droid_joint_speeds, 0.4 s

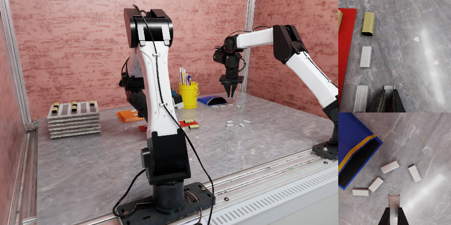R joints 5 140 131 -75 7 55, 498 -272 67, 11 -13 -99, -76 -65 0, 13. L joints -9 119 73 -42 40 87, 340 131 16, -9 -64 -77, -99 15 0, 13. Camera -370 485 360, 85 -42 -32, -44 -90 0

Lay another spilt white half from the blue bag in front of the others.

[0.04, -0.08, -0.08, 0.01, -0.01, -0.10, 0.93, 0.00, -0.01, 0.00, -0.01, 0.01, 0.00, 0.64]
